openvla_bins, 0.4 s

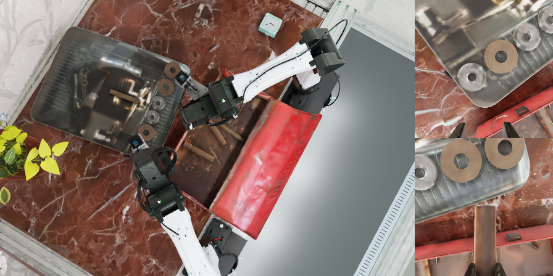R -22 -112 1165, -30 -18 94, 64 -77 6, 17. L -162 57 1127, -30 -36 89, 84 -53 7, 32. Camera 1292, 0 -11 -99

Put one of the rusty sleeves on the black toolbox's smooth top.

102 99 121 129 128 115 0 160 116 137 127 132 164 87
